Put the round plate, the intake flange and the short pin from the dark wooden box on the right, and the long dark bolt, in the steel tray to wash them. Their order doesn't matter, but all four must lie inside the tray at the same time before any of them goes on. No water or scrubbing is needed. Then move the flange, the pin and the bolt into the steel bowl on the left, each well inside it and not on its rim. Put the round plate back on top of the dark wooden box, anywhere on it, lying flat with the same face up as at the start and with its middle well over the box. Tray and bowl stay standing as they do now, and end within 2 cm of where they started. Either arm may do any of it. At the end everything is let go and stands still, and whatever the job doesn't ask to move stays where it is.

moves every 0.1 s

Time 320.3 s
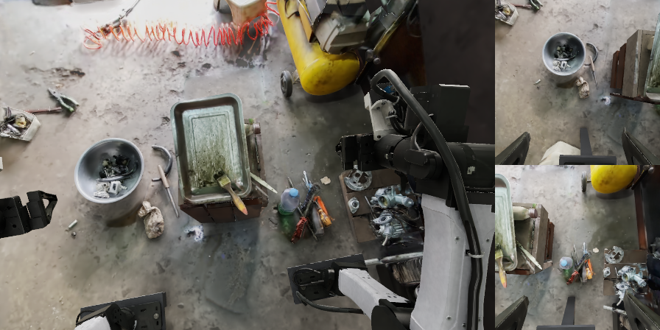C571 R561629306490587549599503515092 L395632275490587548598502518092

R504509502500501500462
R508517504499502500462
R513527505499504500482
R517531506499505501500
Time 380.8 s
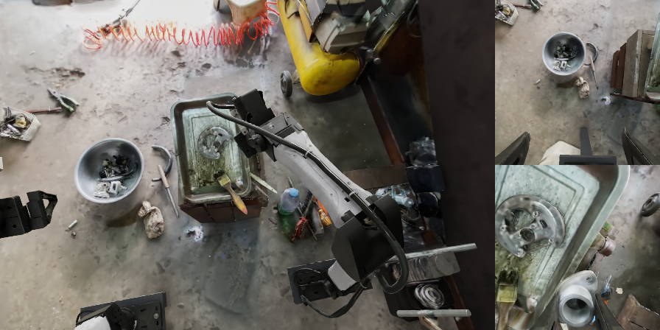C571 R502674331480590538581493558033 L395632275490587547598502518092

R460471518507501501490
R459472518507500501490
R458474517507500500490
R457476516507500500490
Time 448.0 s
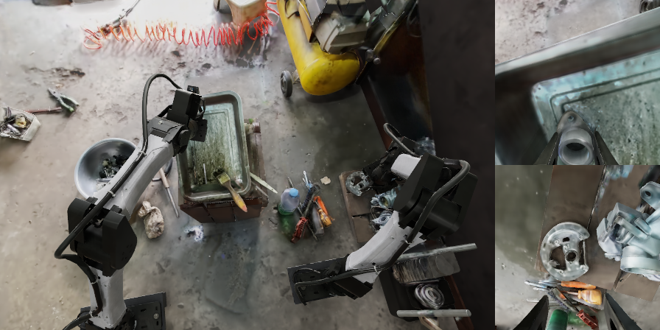C571 R614731312517598507539500408052 L460690347499585553599509488033

R501499502 L500500500499500500468
R501499502 L500499500500500500468
R501499502
R501499502
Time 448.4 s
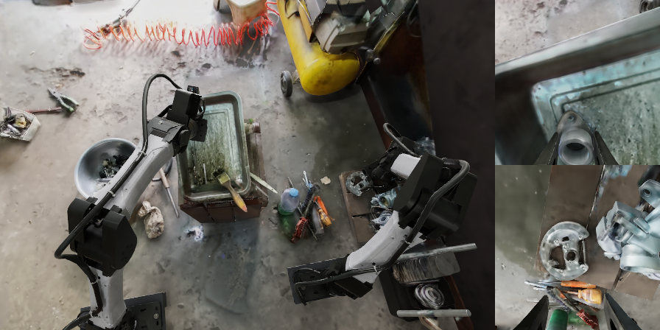C571 R614731312517598507539500408052 L460690347499585553599509488033

R501499502
R501499502
R501499502
hold
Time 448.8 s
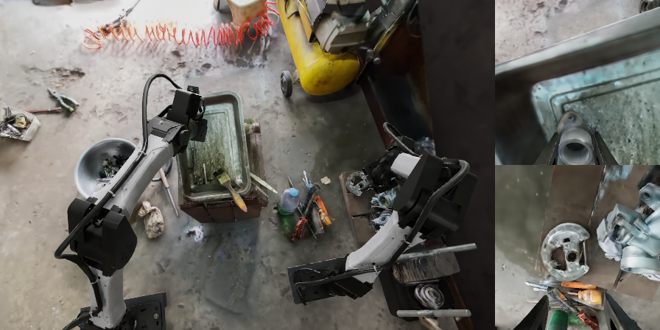C571 R614731312518598507539500408052 L460690347499585553599508488033

hold
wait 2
L501494503501500499490
L503489506503500499490
L503480507503500499490
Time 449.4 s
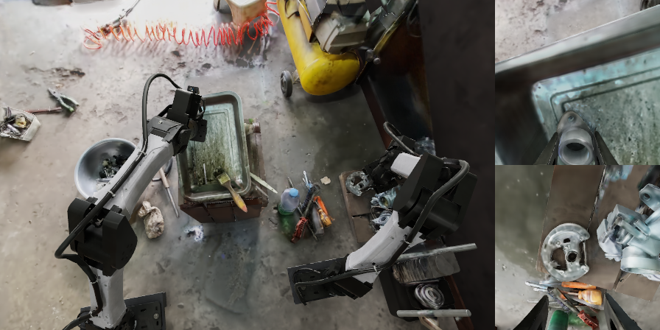C571 R614731312518598507539500408052 L460690347499585552599509488033

L503471507503500498490
L497454507504501498490
L493441507504501498490
L482446507504501499490
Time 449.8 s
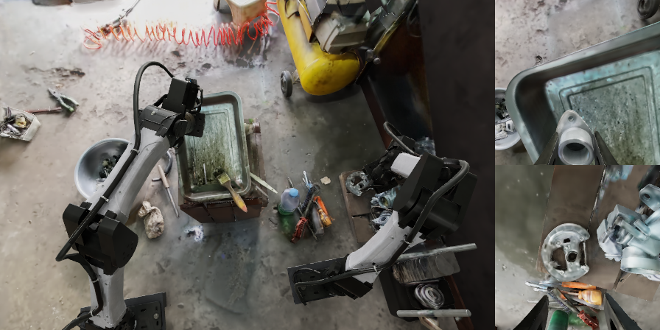C571 R614731312518598507539500408052 L460679346499587550599509487033

L469455510505501499490
L459477506503501500490
L456486504503502500490
L459492500503503500490
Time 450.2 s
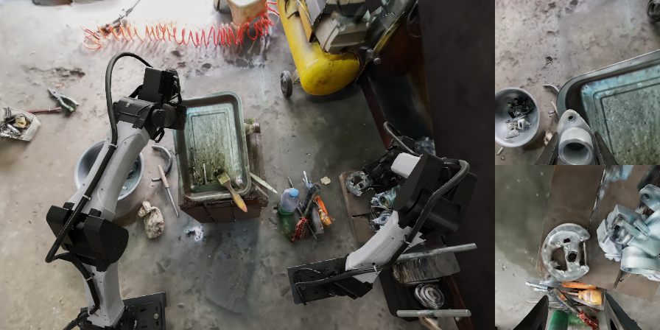C571 R614731312518598507539500408052 L446677348498587549599509488033

L461493497503504501490
L464494497503505501490
L464496497503505501490
L462504497502504501490
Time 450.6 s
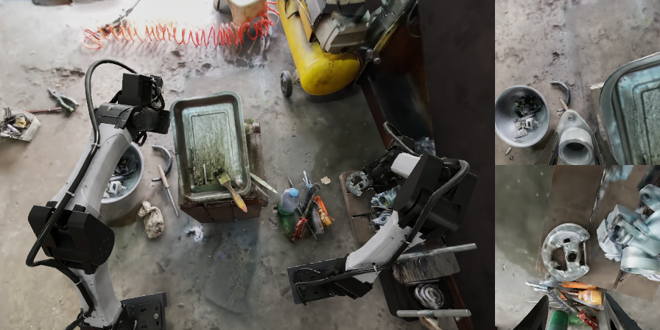C571 R614731312518598507539500408052 L434683347498588547598510486033

L465505497502504501490
L468503497503505501490
L469502498504505501490
L469504498503505501490
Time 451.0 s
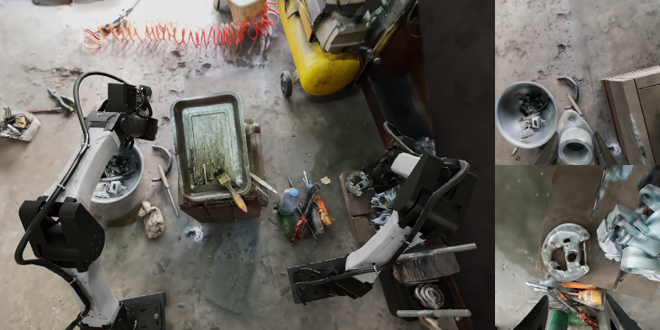C571 R614731312518598507539500408052 L423693346497590544598511483033

L469505498503504501490
L471508499503504502490
L472514498501505502490
L472519498500505502490
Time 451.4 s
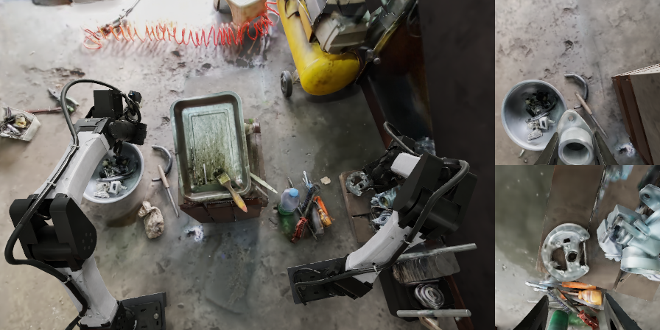C571 R614731312518598507539500408052 L413697345497590544597513481033

L472525498500505502490
L472535496498504502490
L473539494496504501490
L474538494496504501490
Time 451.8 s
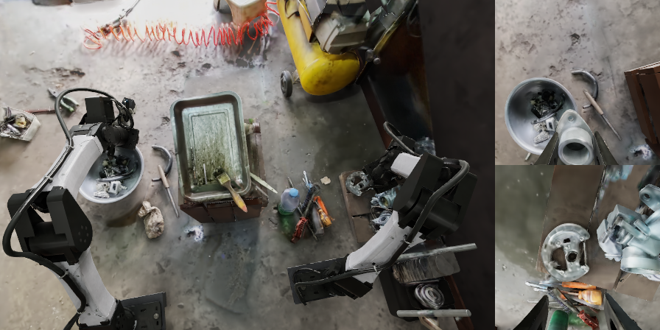C571 R614731312518598507539500408052 L404708345496591542597515478033

L474536496497504501490
L475535496498504502490
L476536496498505502490
L476537495498505502490
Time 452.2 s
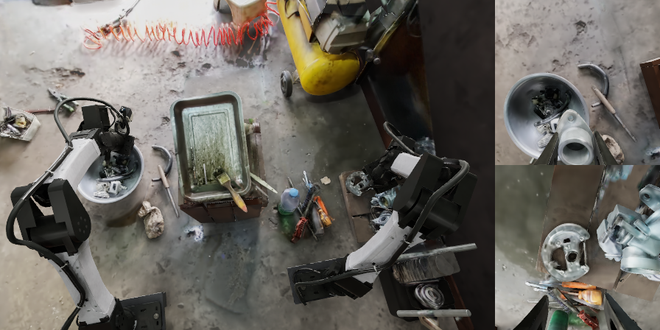C571 R614731312518598507539500408052 L395719344495592539596516475033

L476537495498504501490
L477538495498504501490
L478537496498504501490
L479535499499504501490
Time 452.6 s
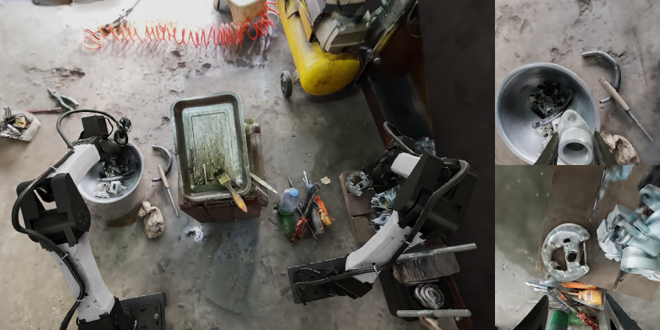C571 R614731312518598507539500408052 L388734340495594534595515472033

L478532503501504502490
L478528507502504502490
L478527507502503502490
L479528507503503502490
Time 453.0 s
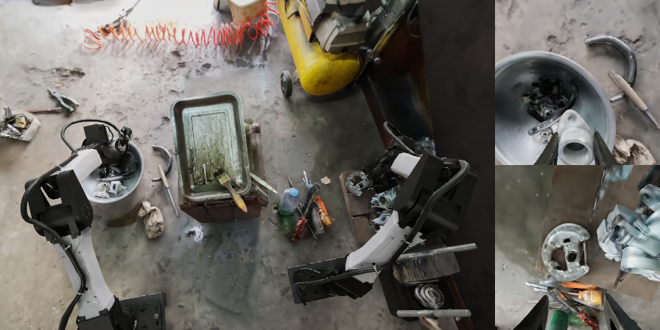C571 R614731312518598507539500408052 L383747339494595531594516469033

L480530507503503502490
L482531505502503502490
L483532505502503502490
L485531506502502502490
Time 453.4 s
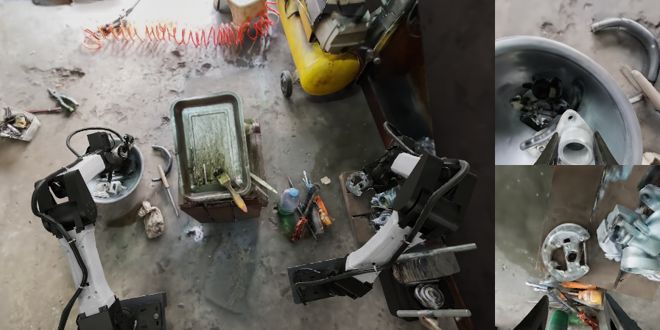C571 R614731312518598507539500408052 L378760338494595530593516467033

L486529506502502502490
L488518507503502501490
L490514508504501501490
L490510510505501502490
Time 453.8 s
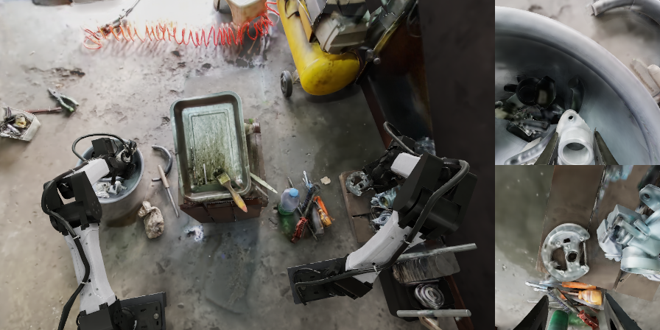C571 R614731312518598507539500408052 L377770337494596529592516465033

L492509510504501501490
L493509506503500501490
L493506506503500501490
L493503506504500501490
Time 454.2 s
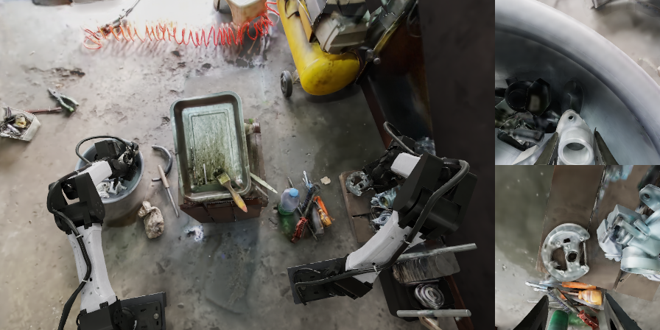C571 R614731312518598507539500408052 L377775336494596529592517465033

L493501507504500501490
L493501505504500501490
L493503504503500501490
L494504502
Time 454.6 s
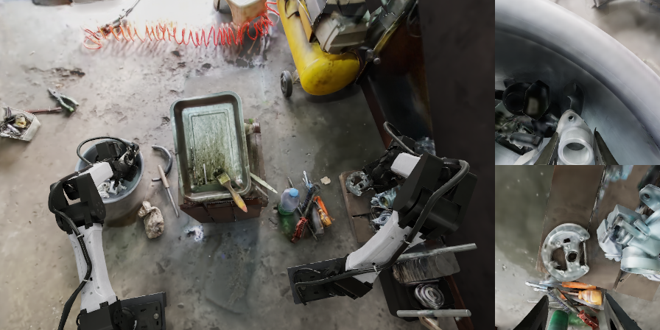C571 R614731312518598507539500408052 L377776337493595529592517465033

L494503502
L494499504503500501490
L493497506503500501490
L493496505503500500490
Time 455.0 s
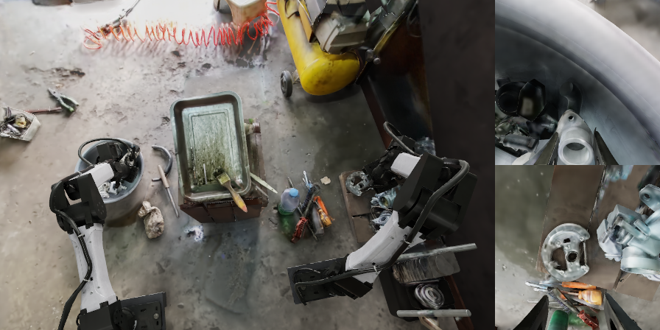C571 R614731312518598507539500408052 L377778336493595529592517465033

L493496505503500500490
L494496505503499500490
L495496506503500500514
L498497504502500500513
